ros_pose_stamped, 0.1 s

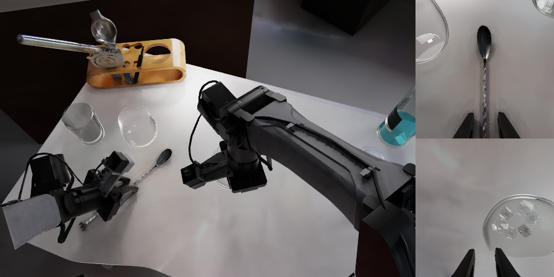R 247 -51 98, 0 -1 -100, 97 23 -1, 25. L 261 205 14, 49 -55 -67, -73 -69 3, 29. Camera 8 -11 718, 47 4 -88, 2 -100 -4
right_pose: {position: {x: 0.2473, y: -0.0514, z: 0.0978}, orientation: {x: 0.619, y: 0.786, z: -0.005, w: 0.002}}
right_gripper: {position: 0.0253}
left_pose: {position: {x: 0.2608, y: 0.2053, z: 0.0143}, orientation: {x: 0.843, y: -0.356, z: 0.366, w: 0.172}}
left_gripper: {position: 0.0289}

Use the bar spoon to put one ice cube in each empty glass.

right_pose: {position: {x: 0.2485, y: -0.0505, z: 0.0989}, orientation: {x: 0.621, y: 0.784, z: -0.002, w: 0.002}}
right_gripper: {position: 0.0246}
left_pose: {position: {x: 0.2582, y: 0.2066, z: 0.0124}, orientation: {x: 0.848, y: -0.354, z: 0.358, w: 0.168}}
left_gripper: {position: 0.0185}
